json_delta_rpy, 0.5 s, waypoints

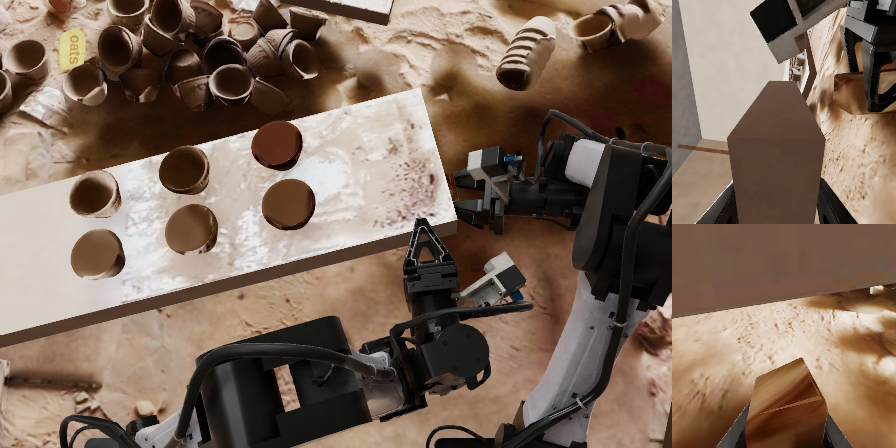R 380 -164 38, 17 95 -25, 98 -18 -1, 38. L 280 -114 128, 100 7 -1, 0 -16 -99, 51. Camera -2 2 859, 38 0 -93, 0 -100 0

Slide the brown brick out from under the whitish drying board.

{"right": {"position": {"x": -9.8, "y": -71.4, "z": 14.2}, "rotation": {"roll": -0.9, "pitch": 0.2, "yaw": -14.5}, "grip": 0.31}, "left": {"position": {"x": -1.5, "y": -2.0, "z": -1.6}, "rotation": {"roll": 0.9, "pitch": 0.2, "yaw": -0.6}, "grip": 0.11}}
